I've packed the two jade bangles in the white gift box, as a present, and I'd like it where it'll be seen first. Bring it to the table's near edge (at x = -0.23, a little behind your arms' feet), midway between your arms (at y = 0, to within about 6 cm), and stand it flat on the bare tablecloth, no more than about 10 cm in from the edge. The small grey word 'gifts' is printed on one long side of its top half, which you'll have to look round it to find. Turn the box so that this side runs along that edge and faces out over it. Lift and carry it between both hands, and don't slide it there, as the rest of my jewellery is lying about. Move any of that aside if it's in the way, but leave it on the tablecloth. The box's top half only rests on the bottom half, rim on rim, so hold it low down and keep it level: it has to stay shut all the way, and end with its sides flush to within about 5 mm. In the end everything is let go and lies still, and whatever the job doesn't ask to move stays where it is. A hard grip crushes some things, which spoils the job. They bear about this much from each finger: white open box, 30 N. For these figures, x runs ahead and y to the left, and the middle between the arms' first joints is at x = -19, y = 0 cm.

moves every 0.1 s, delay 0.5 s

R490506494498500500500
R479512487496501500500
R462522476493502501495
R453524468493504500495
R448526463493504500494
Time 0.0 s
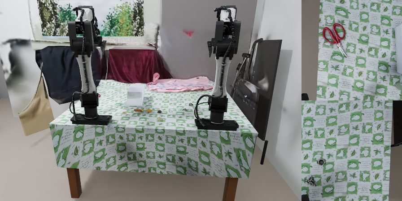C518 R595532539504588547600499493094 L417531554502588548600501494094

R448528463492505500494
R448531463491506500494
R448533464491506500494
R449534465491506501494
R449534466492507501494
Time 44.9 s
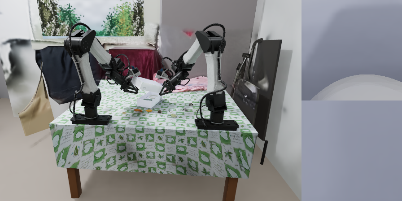C518 R513590544426567501504502600043 L480583534580560502497508400043

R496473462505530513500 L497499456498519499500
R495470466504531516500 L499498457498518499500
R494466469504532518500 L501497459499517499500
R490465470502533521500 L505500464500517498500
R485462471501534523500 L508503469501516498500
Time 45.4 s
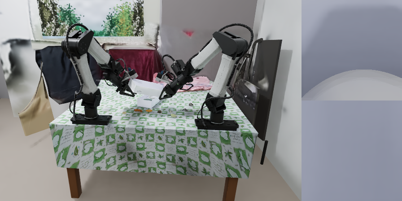C518 R513589523430569520527500596042 L478584521580559486476509403041

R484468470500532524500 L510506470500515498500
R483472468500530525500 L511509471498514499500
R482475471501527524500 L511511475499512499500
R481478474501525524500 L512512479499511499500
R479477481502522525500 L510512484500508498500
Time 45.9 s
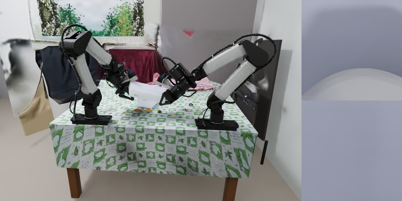C518 R515589498439570538552499586042 L480585506574559467453510412041

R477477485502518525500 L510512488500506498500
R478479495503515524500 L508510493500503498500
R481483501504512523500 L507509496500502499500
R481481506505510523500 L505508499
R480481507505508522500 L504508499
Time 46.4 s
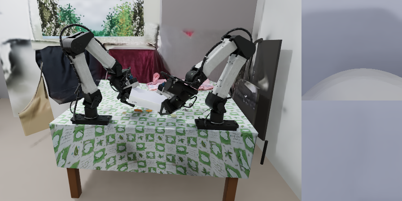C518 R515595479448571547566499575041 L483590494565559453436508423041

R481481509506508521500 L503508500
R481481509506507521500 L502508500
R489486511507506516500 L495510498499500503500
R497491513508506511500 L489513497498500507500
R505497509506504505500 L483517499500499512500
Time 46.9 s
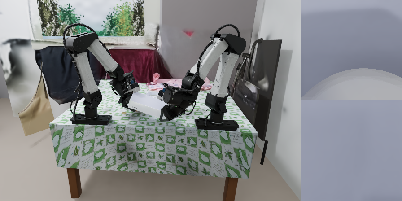C518 R515600474450571550571501570041 L484595491563560450433508426041

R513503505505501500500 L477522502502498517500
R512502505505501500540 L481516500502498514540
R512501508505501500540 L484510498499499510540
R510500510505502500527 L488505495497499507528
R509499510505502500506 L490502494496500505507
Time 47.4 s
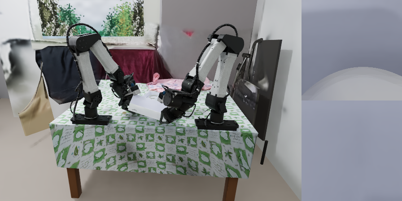C518 R515603474450571550572501570041 L483599491562561450433507426040

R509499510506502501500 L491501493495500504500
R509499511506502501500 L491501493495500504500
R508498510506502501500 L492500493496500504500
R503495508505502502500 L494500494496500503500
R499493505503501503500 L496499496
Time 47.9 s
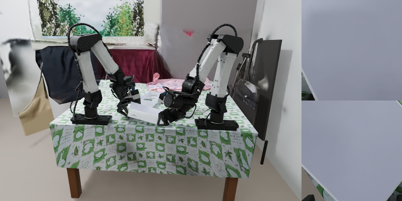C518 R516604473450572549571502570084 L481603493556569455434505425084

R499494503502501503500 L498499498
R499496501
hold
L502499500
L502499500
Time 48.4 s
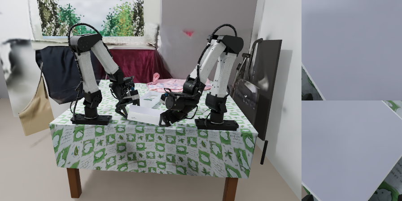C518 R518605475452571552572499569085 L478604492554570453434500425085

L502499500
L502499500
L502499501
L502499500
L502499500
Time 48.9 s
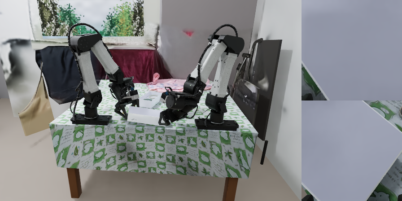C518 R518603475450568553573500568085 L478604491553570452434499425085

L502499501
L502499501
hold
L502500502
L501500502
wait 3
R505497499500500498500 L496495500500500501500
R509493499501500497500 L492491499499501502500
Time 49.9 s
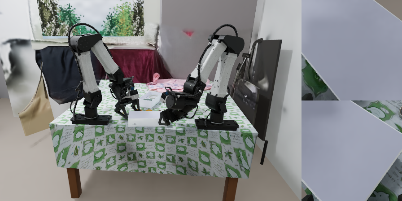C518 R518603475450568553573500568085 L478604491553569451434499425086

R518481497502500494500 L480476499498501505500
R523467495501501494500 L471462499497502506500
R519458488498499498495 L470456505501500504495
R517457484495498499495 L468459505504498505495
R516468487495497498494 L469472499504498506494
R514477490495498497494 L472480497504499506494
R511488496497499497495 L479490494501501506494
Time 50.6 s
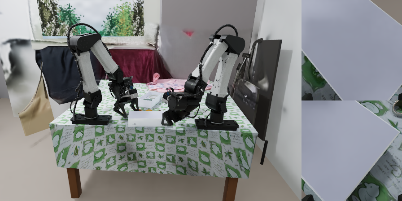C518 R522602475453570554572495570085 L476601492553569451435497424086

R507493498497500498500 L485494494500502506500
R503495499 L490496494500503505500
R501495497 L492496496501502504500
R500495497 L494497497501502503500
R499495497 L494497498501502503500
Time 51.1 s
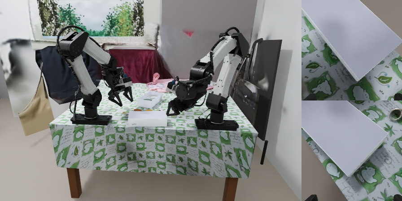C518 R526589469450572548568499573076 L469588496557572459440502420077

R498495497 L495497498
R498496497 L496498499
R499498499 L498499499
hold
hold
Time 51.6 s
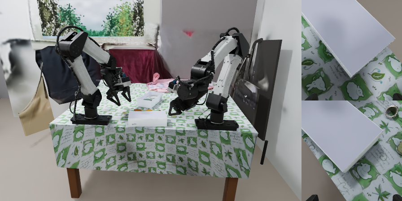C518 R528588469451573548568498573075 L467587495555573458439500421075

hold
hold
R483509503502500504500 L513512500500499496500
R467517506504499508500 L525523498499499492500
R462527508504499509500 L529532497499498491500
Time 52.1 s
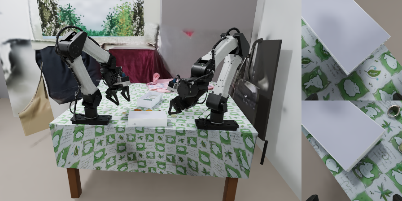C518 R527587468451574546568500573075 L466587495552574458438499422075

R465532509504497508500 L529535496497497492500
R474528508503496507500 L524529498498496493500
R480523508503497506500 L520524497498496494500
R487520508504497503500 L514519495498497496500
R492519508504498501500 L510516492497498497500
R496517508504498500500 L508513492496499498500
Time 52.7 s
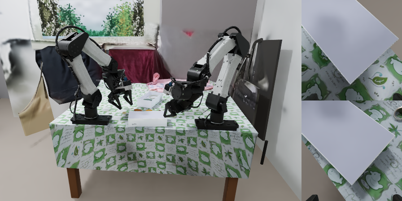C518 R522593470450572548570501572075 L469593493553573457437501423075

R498515508503499500500 L506512491496499498500
R500511506 L505509493496499498500
R500508505 L503507494497499498500
R501507503 L503505495497499498500
R502508504503499499500 L502504494497499498500
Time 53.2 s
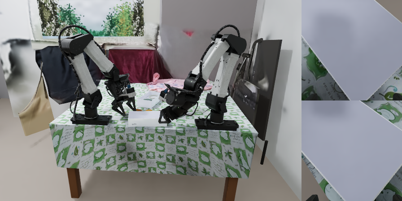C518 R517601473448570549569501572075 L474601492555572457438501422075

R503508504503499499500 L502504493496499498500
R503508504503499499500 L501504493496500498500
R502505504 L501503494497500498500
R500502503 L502501497
R499500502 L502500499
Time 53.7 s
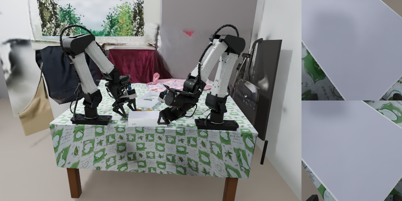C518 R516602473447570549569502572075 L475603492555572458438501421075

R500499502
R501499502
R501499502
hold
hold
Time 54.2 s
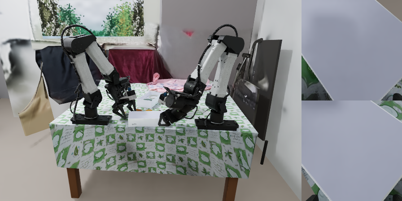C518 R516604474447570549568500573075 L475604490557569456439500421075

hold
R499500500500500500495 L501499501502500500495
R498500500499500500495 L503497503504500499495
R496498501499501501494 L504496503504500498494
R494497500499501502494 L506495503504500497494
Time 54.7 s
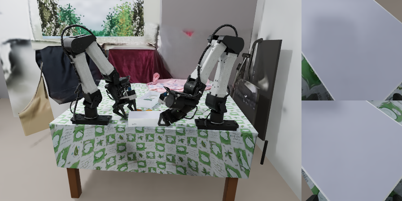C518 R516604474447569550568499573075 L475603490557569456439500421075

R489489498499501505494 L507491503502501496494
R484481496498501508494 L509488502500501496494
R480473495498501510494 L510481503500501495494
R477467494498501511494 L512476503500501494494
R480463495498499509494 L510470505500500494494
R480460495499497508495 L510464508501500493494
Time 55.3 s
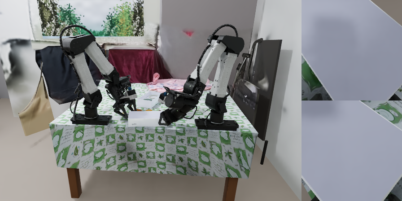C518 R516604475448568551569499572065 L476603490558569456438501421065

R485460500499493506494 L510458512502498492494
R488462505498490504495 L509455514502497492495
R483455509497484508495 L509453520502494492495
R476450510496478511494 L510452525502491493494
R473442517498473515495 L511457532501488493495
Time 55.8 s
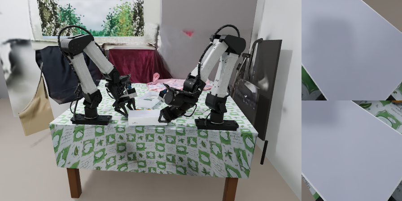C518 R515601476447567551569500572058 L476601489557568454438500422057

R469435522500469518495 L512461537501487494495
R468439528504466518507 L516465545505486491507
R465444530507464518500 L519468551508486489500
R465451532509462517500 L517473551509485490500
R467454535511461516500 L517476552508485490500
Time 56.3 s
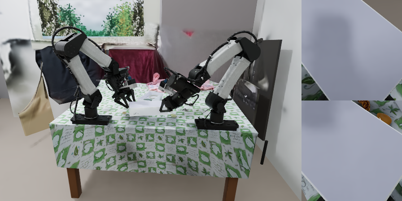C518 R516589484443568546563500578056 L476589494560568459444499417054

R471463535508460514507 L516478554508483491500
R475470535505460512500 L516479556508482492507
R476473535503461512500 L515478559509481493500
R477472536502462514507 L514478562509480493500
R477473536500463514500 L514477565510479494507
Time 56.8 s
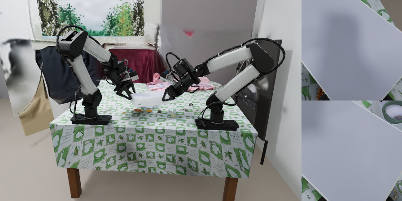C518 R519584506438569537550500586054 L477583508568568472462501408052

R477474534498464515500 L514477568511478494500
R477474532496466515500 L515475569513478495500
R477474529495468516500 L516474570514478495500
R476475527494470516507 L518473569514479494500
R475475526492472517500 L519472568514480494500
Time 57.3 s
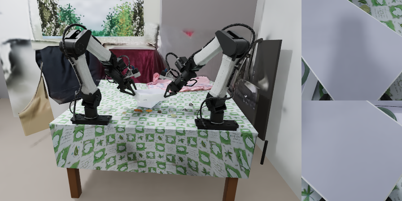C518 R521586527435574520532502595052 L479582520574566486480501402051

R474477521492475517500 L518473565515482494500
R472477517492477518500 L517473562515483494500
R472479508493481517500 L514481549513487495500
R472481502493485517500 L511489539511489496500
R473488491492488517500 L510491532511493496500
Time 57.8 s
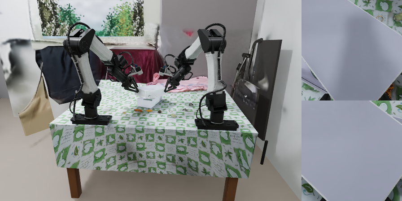C518 R521586551434575502506503600050 L481582535574567503504500400050

R474494486492491517500 L510491529512495496500
R474495482491492517507 L509491526512496496500
R473493481491493517500 L508491525513496496500
R473492480491494517500 L508491525514496496500
R473493480491494516500 L508491526514496496500
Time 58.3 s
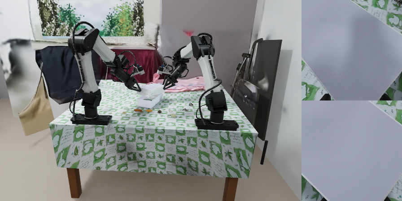C518 R520588570434575491486500599049 L483584547572568515521499402049

R474495480491495516500 L508491526513497496507
R474497480490495515500 L508490526513497496500
R478500480489496513500 L504493522512498497500
R483504481489497510500 L501496518510498498500
R491504489492499508500 L496502511505497501500
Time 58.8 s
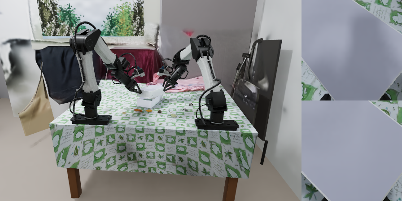C518 R520590571434575489484500599048 L483587547572568515523498403049

R498505498495500506507 L492508504500496504500
R498504498495500506539 L494506504500497504539
R495503496495500506540 L494505504501497503539
R494501496495499506523 L495504506501497503522
R492499495496499506500 L495503506502497503500
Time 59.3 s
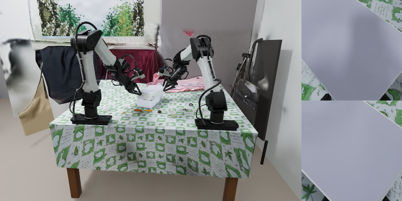C518 R520591572432573490483498599047 L483590547572568516523498403048

R492499495496499506500 L496502507502497503500
R492499495496499506500 L495502507502497503500
R492499495496499506500 L496502506502497502500
R493498496496499506500 L497501505
R494496497497499506500 L498500504
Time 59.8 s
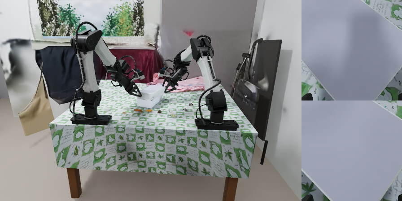C518 R520592572433573490483498599085 L483591546571568515523497403085

R495494498498500504500 L499500503
R497494498 L499499502
R499495499 L500499502
R499496500 L500499502
R500497500 L501498502
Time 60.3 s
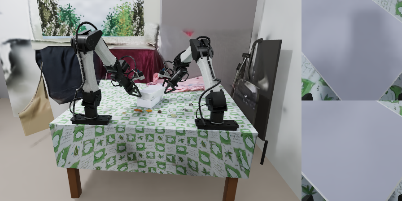C518 R519593571431571488483501599085 L482592547570570517525498403086

R500497500 L501498501
R501497500 L501498501
R501497500
R501498500
R500498500
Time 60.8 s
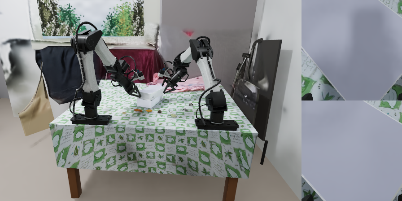C518 R518593571429569487483501598085 L481592548569570517526499403086

R500498501
R500498501
R501498501
R500498501
R502501501501498496500 L499503499499499504500
R503505501501496492500 L498507498498497507500
R506511501502492486500 L496513496496494513500
R507521499502489482500 L495517495494491518500
R506527494500490484500 L496515494494493515500
R505531493499489483500 L498513496495493515500
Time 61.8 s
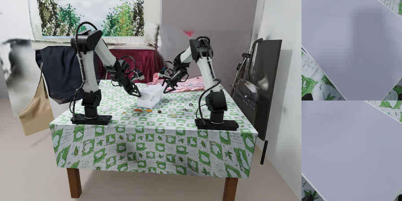C518 R518593571429569486483502598085 L481592548569570518526499403086

R505529495500489483500 L499510498495493515500
R503525499501490486500 L502507498496495513500
R502523498501491488500 L503505498497496511500
R501522497501492489500 L502505498497497510500
R499522499501492490500 L504505498497497509500
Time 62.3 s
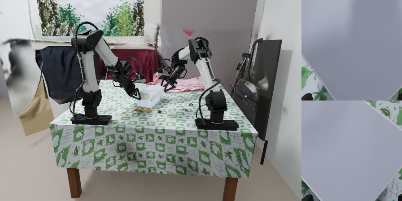C518 R519592573438577486477500597085 L480596546559579519532499405086

R500521499501493492500 L504502499497498507500
R499520498500493493500 L504502499498498507500
R500520498500493493500 L504501499498499506500
R501519498500494494500 L504501499498500505500
R501519497500495494500 L503500500498500504500
